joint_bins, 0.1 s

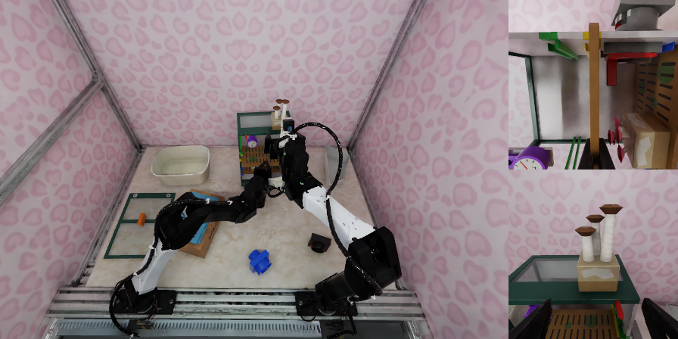R joints 26 83 66 17 21 0, 455 -154 359, 100 8 -1, 8 -100 0, 87. L joints -52 131 86 47 -41 91, 467 -106 186, 98 -19 1, 1 0 -100, 6. Camera -145 -62 880, 64 0 -77, 1 -100 0

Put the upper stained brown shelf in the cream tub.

128 128 128 128 128 128 244 123 125 123 130 123 128 0
